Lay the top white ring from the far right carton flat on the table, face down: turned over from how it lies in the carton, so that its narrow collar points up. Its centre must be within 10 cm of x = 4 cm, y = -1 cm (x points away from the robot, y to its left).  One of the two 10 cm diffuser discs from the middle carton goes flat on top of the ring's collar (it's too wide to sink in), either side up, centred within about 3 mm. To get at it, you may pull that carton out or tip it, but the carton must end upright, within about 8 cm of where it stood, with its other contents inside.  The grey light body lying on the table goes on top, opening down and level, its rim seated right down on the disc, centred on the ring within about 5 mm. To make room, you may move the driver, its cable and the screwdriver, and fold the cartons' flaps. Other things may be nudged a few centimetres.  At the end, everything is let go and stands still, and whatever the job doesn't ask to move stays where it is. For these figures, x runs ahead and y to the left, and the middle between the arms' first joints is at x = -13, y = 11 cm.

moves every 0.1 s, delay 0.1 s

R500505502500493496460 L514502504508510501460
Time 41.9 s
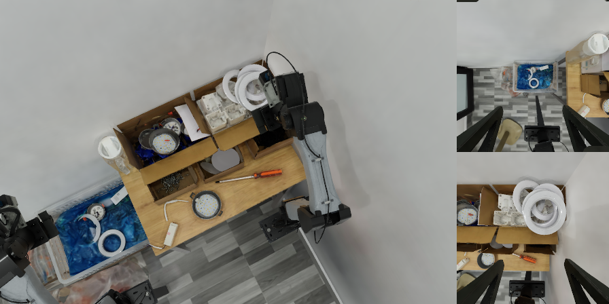C573 R530747352476587542588501547093 L370748273479590539589501546092

R500509505500486493460 L529504509515520501460
R500514507500480489475 L543502511522528501478
R499516508499477488493 L550497512526533502500
R499516507499476488500 L553497514526535501500
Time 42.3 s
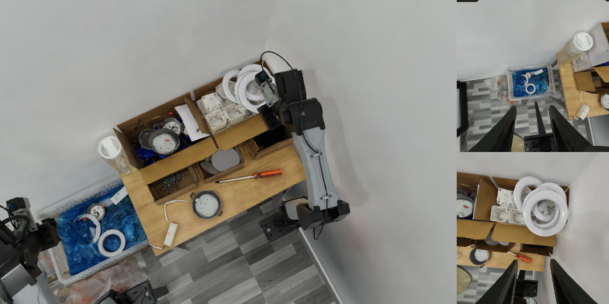C573 R530750354478590538580494559047 L379752276486581557596497527050

R500516507500475488500 L553499514526536500500
R500514507501475488500 L553499515526537500500
R500514506500474488500 L555498514527537500500
R500516507500474487500 L556496513527537501500
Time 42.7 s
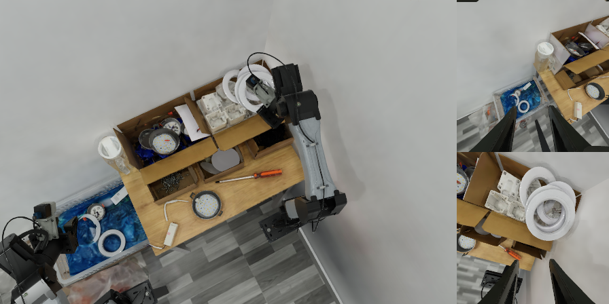C573 R530754357480592533563486577047 L393754281507564577600496494050

R501516508500474487500 L557496510527537500500
R501515508501475487500 L558496509527538500500
R502515508501475486500 L558497507526538500500
R502515508501475486500 L559497505526538500500
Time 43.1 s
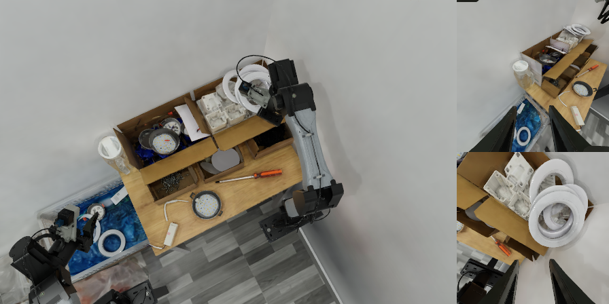C573 R531758359483595527541481589047 L407755286534542584592506460050

R502516509501475486500 L558498503525537499500
R501516509500474486500 L557499501523537499500
R500516509500474486500 L556502499521536498500
R500516509501474486500 L554504499520536498500
